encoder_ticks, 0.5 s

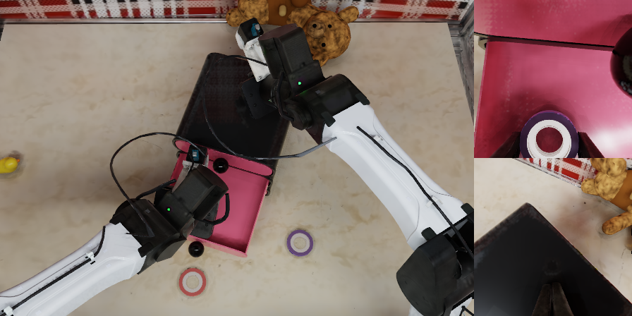R joints 30 114 105 -37 0 0, 475 -33 197, 59 33 -74, 49 -87 0, 0. L joints -46 88 59 -35 -16 -28, 281 81 96, 47 -11 -87, -25 -97 -1, 51. Camera 52 12 885, 37 -2 -93, -2 -100 1
2392,3345,3240,1624,2047,2050,0,1525,3050,2714,1649,1869,1731,51

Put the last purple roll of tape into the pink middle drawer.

2393,3357,3236,1610,2051,2053,0,1525,3050,2714,1649,1869,1731,66
